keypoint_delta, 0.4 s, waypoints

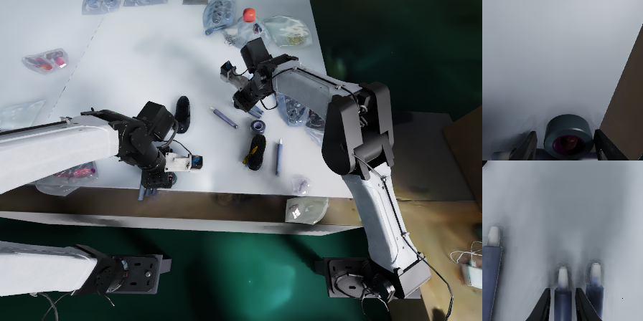R -12 537 471, -42 85 33, 61 0 79, 27. L -217 535 199, 0 100 2, 10 2 -100, 57. Camera 554, -1 91 42, 100 1 0

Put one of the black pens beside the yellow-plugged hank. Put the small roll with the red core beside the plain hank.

R500501499506500509493500492 L500500500499500510500500490
